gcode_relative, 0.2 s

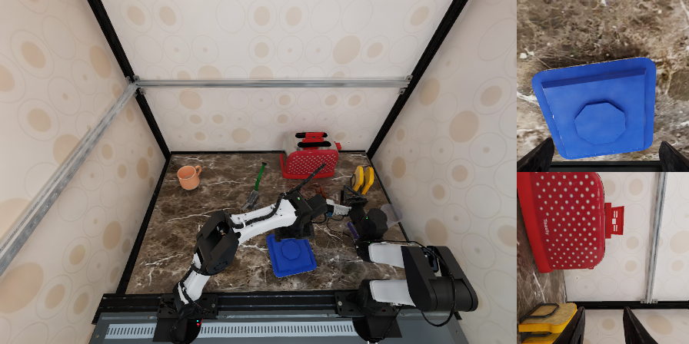R 361 -281 186, 99 15 0, 0 -3 100, 35. L 208 -68 106, 8 -7 -99, 5 -100 7, 93. Camera -121 66 879, 64 -1 -77, -1 -100 0

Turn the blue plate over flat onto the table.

T1 G91 G1 X0.0 Y0.0 Z0.0 A0.0 B0.0 C0.0 S33.8
T2 G91 G1 X-8.5 Y-6.2 Z-18.3 A0.8 B1.0 C1.3 S93.6
